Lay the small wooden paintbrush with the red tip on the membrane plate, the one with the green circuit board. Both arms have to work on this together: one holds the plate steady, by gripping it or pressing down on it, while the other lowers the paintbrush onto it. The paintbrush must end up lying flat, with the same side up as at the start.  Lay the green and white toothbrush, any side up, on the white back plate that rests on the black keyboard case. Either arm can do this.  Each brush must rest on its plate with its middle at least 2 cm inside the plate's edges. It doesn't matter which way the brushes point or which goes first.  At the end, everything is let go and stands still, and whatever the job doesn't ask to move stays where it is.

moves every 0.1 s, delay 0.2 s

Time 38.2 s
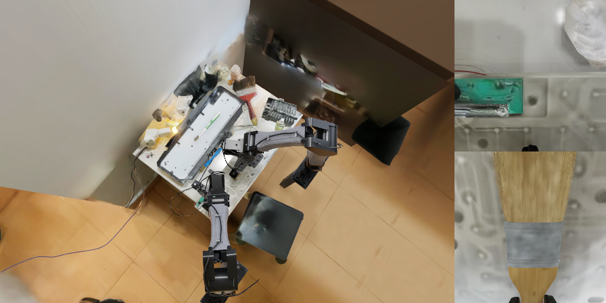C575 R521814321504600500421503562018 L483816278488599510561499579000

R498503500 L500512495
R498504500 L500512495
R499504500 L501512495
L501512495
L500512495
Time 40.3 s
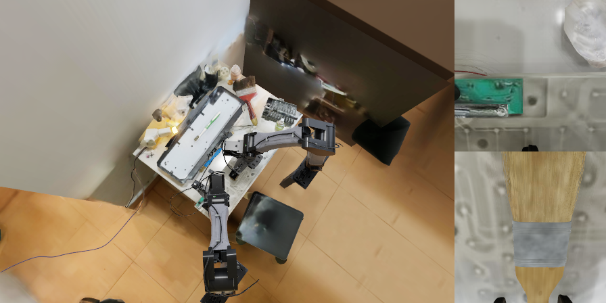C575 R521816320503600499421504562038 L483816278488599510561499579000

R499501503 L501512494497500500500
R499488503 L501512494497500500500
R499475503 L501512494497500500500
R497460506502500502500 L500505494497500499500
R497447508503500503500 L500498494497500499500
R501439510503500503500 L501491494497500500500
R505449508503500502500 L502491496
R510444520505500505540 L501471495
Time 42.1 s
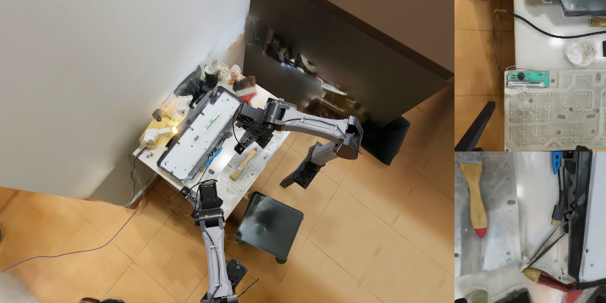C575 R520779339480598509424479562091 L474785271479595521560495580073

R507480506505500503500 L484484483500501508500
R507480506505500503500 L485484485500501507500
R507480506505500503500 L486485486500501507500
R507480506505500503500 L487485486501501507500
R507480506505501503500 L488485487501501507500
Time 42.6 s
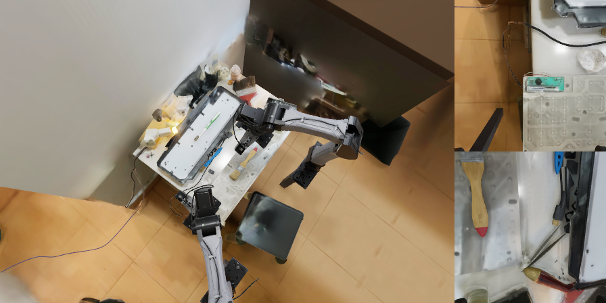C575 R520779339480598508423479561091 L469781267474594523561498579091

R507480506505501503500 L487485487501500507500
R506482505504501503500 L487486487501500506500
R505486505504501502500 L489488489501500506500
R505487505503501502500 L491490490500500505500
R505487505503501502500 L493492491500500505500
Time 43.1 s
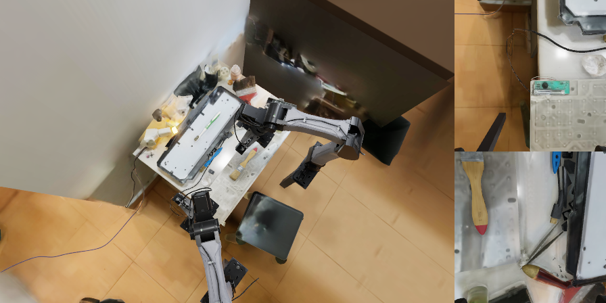C575 R520777339479597509423478560091 L467778265472593525561498579091

R504487505503500502500 L493493492500500504500
R504487505503501502500 L493493492500500504500
R504487505503501502500 L493492492500500504500
R504487505503501502500 L494492492500500504500
R504487505503501502500 L494492492500500504500
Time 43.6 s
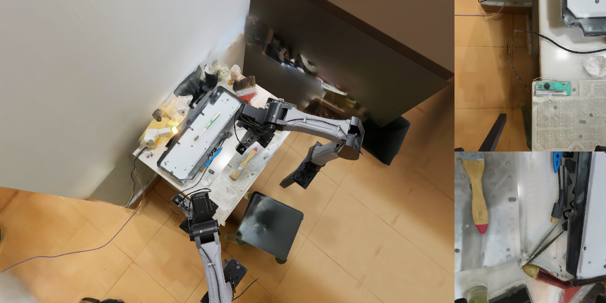C575 R521777339480597509423478560091 L467778265471593525562498579091

R504487505503501502500 L494492492500500504500
R504487505503501502500 L494492492500500504500
R504487505503501502500 L494492492500500504500
R504487505503501502500 L494493493500500504500
R504489505503501502500 L496496495
R503493503 L498499497
R502497502 L498500499
L499501499
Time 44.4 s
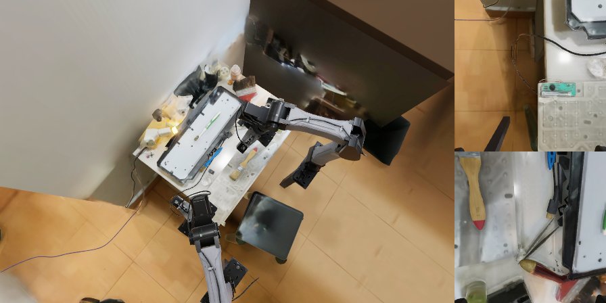C575 R521774340478597511424476560091 L465776263469592525562500579091

hold
hold
hold
hold
hold
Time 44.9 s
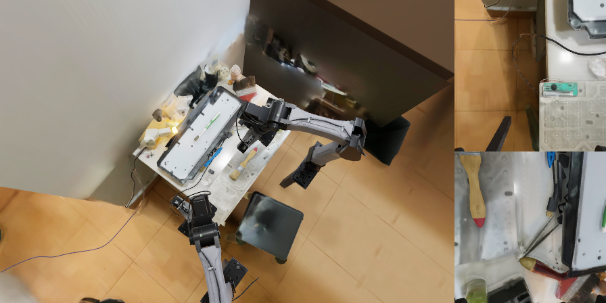C575 R522774340478597512424475560091 L465776263468592524562500579091

hold
hold
hold
hold
hold
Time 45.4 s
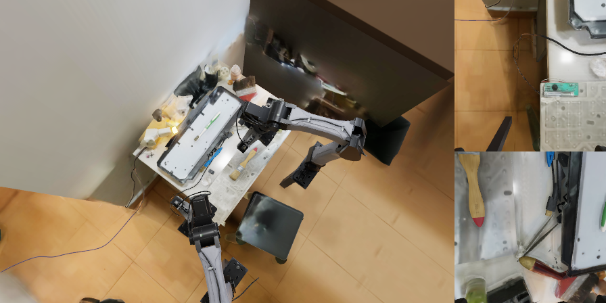C575 R522774340478597512424475560091 L465776263468592524562501579091

hold
hold
hold
hold
hold
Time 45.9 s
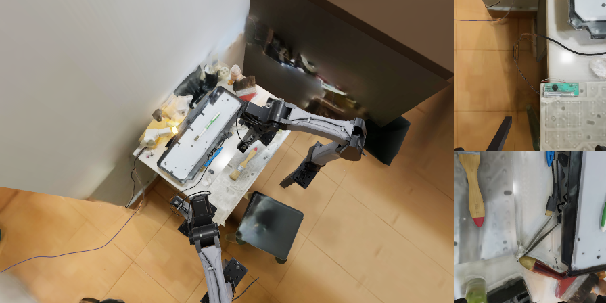C575 R522774340478597512424475560091 L465776263468592524562501579091

done
